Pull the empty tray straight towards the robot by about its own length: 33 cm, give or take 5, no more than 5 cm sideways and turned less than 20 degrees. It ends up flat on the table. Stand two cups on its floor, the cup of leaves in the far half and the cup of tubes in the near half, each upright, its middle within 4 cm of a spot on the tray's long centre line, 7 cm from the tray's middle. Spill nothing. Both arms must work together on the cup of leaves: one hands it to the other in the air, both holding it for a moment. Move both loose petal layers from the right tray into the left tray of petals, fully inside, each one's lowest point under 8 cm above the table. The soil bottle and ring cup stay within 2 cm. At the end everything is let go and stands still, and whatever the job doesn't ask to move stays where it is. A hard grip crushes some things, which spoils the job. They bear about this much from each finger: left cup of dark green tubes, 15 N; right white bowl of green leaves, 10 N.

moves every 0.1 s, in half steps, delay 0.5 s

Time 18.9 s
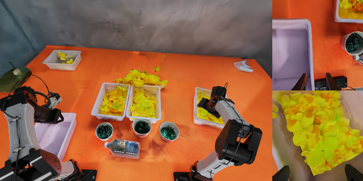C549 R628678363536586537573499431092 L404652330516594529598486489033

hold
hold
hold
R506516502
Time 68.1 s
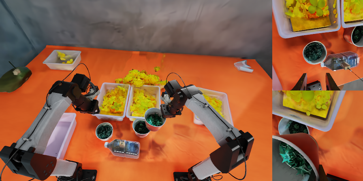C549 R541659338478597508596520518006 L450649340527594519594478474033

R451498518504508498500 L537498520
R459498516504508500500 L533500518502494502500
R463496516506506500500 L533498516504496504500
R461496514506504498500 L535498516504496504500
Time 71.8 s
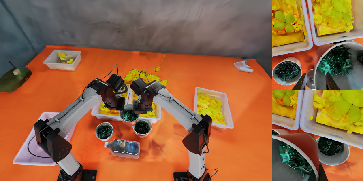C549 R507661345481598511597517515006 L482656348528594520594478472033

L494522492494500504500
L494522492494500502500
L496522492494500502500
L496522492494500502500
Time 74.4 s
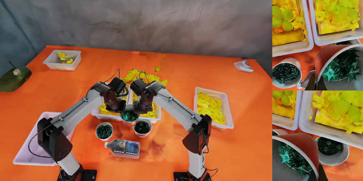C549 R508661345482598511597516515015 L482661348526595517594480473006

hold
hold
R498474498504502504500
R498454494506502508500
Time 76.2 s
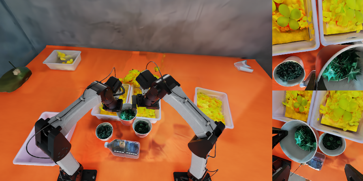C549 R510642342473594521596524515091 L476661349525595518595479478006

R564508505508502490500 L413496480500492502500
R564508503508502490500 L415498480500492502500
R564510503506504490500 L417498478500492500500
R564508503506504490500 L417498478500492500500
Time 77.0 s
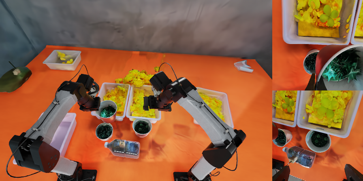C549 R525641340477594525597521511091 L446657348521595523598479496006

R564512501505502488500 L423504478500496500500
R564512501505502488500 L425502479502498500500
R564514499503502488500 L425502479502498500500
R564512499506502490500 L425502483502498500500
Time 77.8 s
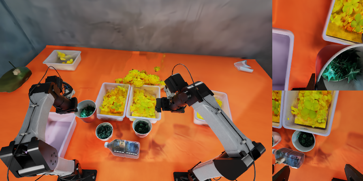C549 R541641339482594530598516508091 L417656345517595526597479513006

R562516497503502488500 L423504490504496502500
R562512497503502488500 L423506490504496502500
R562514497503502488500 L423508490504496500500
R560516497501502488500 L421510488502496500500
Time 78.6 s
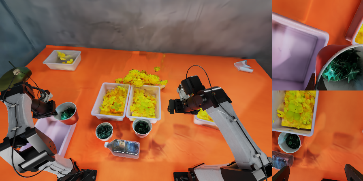C549 R558641337488592536599511504091 L389658341514595527594479526006

R558516493502500490500 L434540493504492502500
R556516493502500490500 L450558494
R554516491502498492500 L468576491
R554516493500498492500 L489590488498504494500
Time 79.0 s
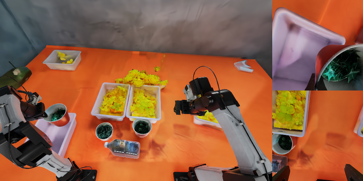C549 R566641337492592539600508502091 L376660338512595528592479533006

R550516492500498492500 L504596490498504494500
R534518494498496494500 L510570490498504494500
R528518495 L513562487498502492500
R526516497498498496500 L510558492
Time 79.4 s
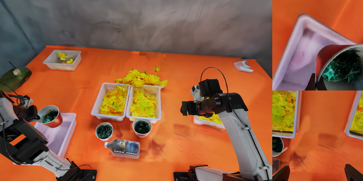C549 R575641336497591542600504499091 L364666338507595531591481537006

R526518497 L510560490
R520516495 L512554489498502494500
R520516495 L512546489498502494500
R518516495 L512542489
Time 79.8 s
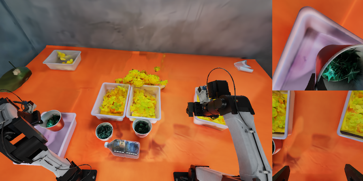C549 R582641335500590543600501498091 L363677338508595530591480537006

R516518495498498498500 L512540489
R514516495 L512538489
R516516495 L512536489
R516516497 L512536489
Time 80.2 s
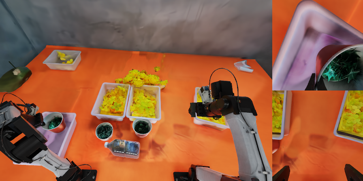C549 R585641335501590544600500498091 L363684338508595531591480537006

R514516497 L512536489
R510516498 L512530489
R508516498 L511524487
R506516498 L512520489
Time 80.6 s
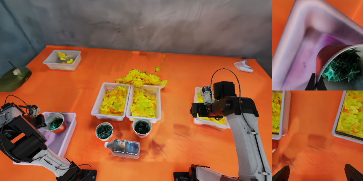C549 R587641335502590544600499498091 L363687338508595531591480537006

R506516498 L512518489
R504514498 L510518490
R504508500 L510518490
R502504500 L508514492
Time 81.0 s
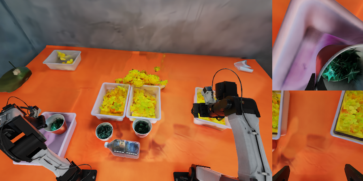C549 R588641335502590544600499498091 L363689338509595530591480537006

L504508496
L502504498
hold
hold
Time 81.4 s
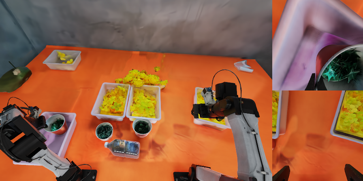C549 R589643334502590543600499499091 L363690337509595530591479537006

hold
hold
L502502500500500500533
L502502500500500500533
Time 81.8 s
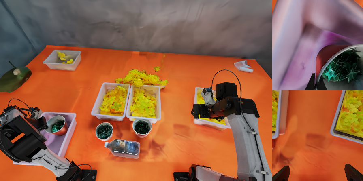C549 R589643334502590543600499499091 L364692336511595530591479536006

L500500500500500500515
hold
hold
hold
L498478494
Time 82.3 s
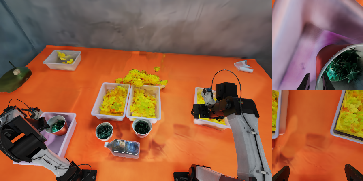C549 R589643334502590543600499499091 L364692336511595530591478536030

L495458488
L491432486
L480404495504500508500
L490390504509500512494
L504386508509502514494
L533404512507502512500
L549424522506502510500
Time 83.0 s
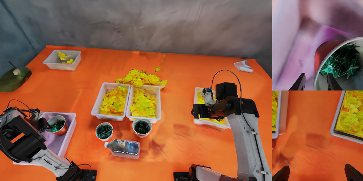C549 R589643334502590543600499499091 L366691334515595527590476537038

L569446525504502508500
L577460522
L585472514498498502500
L583478510
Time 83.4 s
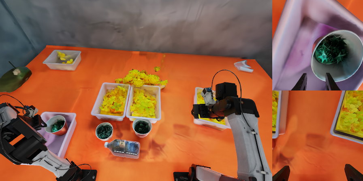C549 R589643334502590543600499499091 L366679333515595527590476537033

L580482508494494500500
L580482506494494502500
L580482502494494502500
L580484498494494502500
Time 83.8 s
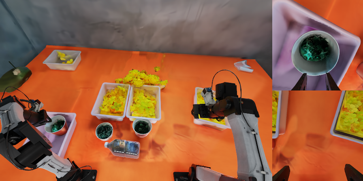C549 R589643334502590543600499499091 L377672337514595529592477532033

L578486494494492502500
L578488490494492502500
L577490484494492504500
L577490480496492504500
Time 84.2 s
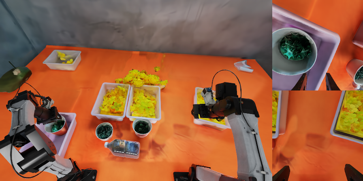C549 R589643334502590543600499499091 L391671341516595528592476530033

L575492474496492504500
L571494471496492504500
L566498463496492504500
L562500457498492504500
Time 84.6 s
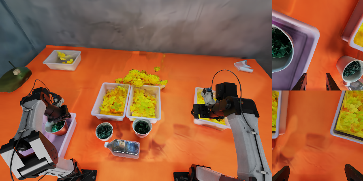C549 R589643334502590543600499499091 L405669342517595526593475529033

L558502451498492504500
L554502447498492506500
L552512450498492506500
L548520454498492504500
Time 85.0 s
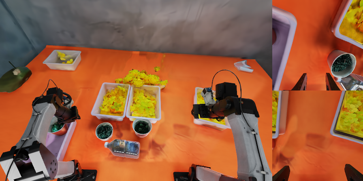C549 R589643334502590543600499499091 L419669338519595524593475527033

L527516469498490504500
L517524483500488506500
L512530491502490506500
L512534489500492506500
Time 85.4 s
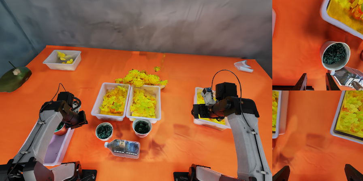C549 R589643334502590543600499499091 L431670331520595522593474526033

L506524492500492508500
L502518496502494508500
L496516500504494508500
L494516502504494506500
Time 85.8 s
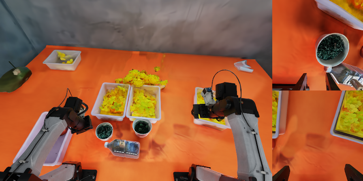C549 R589643334502590543600499499091 L438674326521596521593474527033

L494514502502496506500
L494514502502496506500
L496516502502496506500
L496516500500496508500
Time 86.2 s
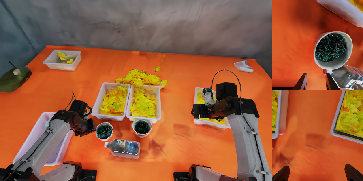C549 R589643334502590543600499499091 L440679325520596520593475528033

L494510498500496508500
L492506498500496508500
L492504498500496506500
L492502498500498506500
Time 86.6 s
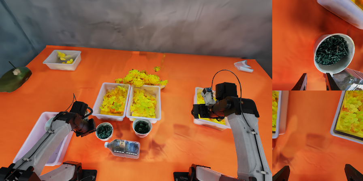C549 R589643334502590543600499499091 L440682326520595522592474528033

L492502498500498506500
L494500500500498506500
L496500498
hold
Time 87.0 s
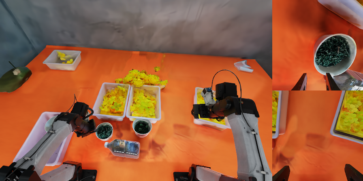C549 R589643334502590543600499499091 L441683326520596521592474529033

hold
hold
hold
hold
L504516502
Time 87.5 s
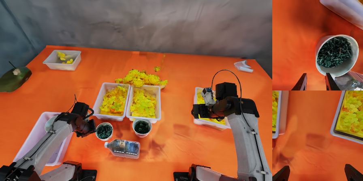C549 R589643334502590543600499499091 L440684326517596522593477529033

L508532506
L508542508
L506542506
L506538506
L504530506
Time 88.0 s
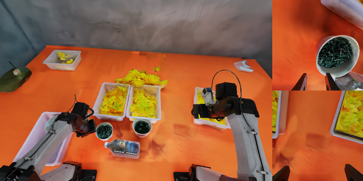C549 R589643334502590543600499499091 L440684326517596522593477530033

L504524504
L502522504
L504522504
L502522504
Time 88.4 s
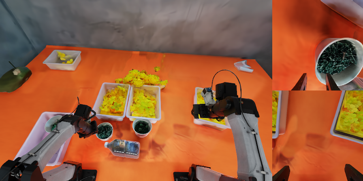C549 R589643334502590543600499499091 L441690327517596522593477529033

L504522504
L502514504
L500510502
L500506502
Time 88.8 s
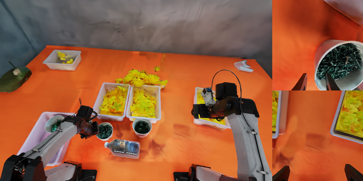C549 R589643334502590543600499499091 L442693328517596522593477529033

L500504502
L500504502
L500504502
hold
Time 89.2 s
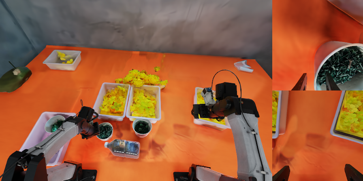C549 R589643334502590543600499499091 L442696328517596522593477529033

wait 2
L500500500500500500474
L500500500500500500474
L500500500500500500490
hold
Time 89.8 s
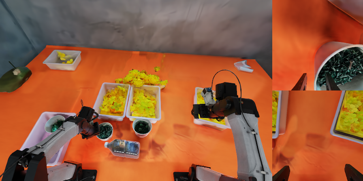C549 R589643334502590543600499499092 L442696329517596522593477529033

hold
hold
hold
hold
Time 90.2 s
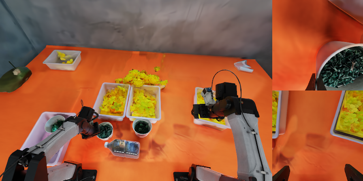C549 R589643334502590543600499499092 L442696329517596522593477530005

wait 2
L498478504
L496456508
L494426510
L495402522510500498500
L493376516514500497500
L488360507516500497500
L488370505518500497500
L490390506518502497500
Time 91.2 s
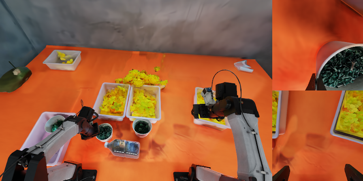C549 R589643334502590543600499499092 L442695326515597517593480531005

L492430508512502497500
L496456510510502498500
L496470510510502498500
L498474508508502498500
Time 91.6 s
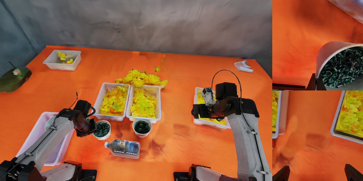C549 R589643334502590543600499499092 L440679324515598516593481532005

L498474508508502498500
L498474508508500498500
L498478508508500498500
L500484504506500498500
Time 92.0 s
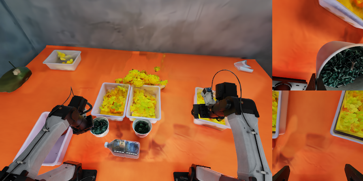C549 R589643334502590543600499499092 L440671324515597518593480531005

L502492500
L502496500
hold
hold
